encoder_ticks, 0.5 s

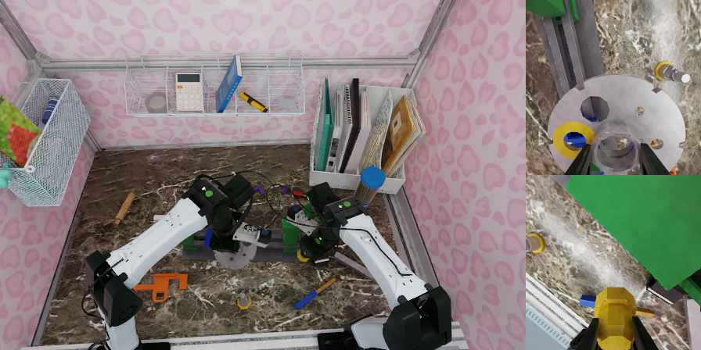R joints 18 80 68 -73 -14 -18, 223 -187 150, 0 27 -96, 60 -77 -21, 28. L joints -47 109 108 -83 8 56, 241 14 184, -4 -17 -99, -97 23 0, 39. Camera -88 -45 979, 57 -3 -82, -5 -100 0
2258,2953,2826,1222,1886,1847,28,1515,3287,3278,1102,2138,2684,39

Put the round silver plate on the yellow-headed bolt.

2256,2947,2828,1229,1873,1846,0,1424,3209,3139,1160,2152,2782,0
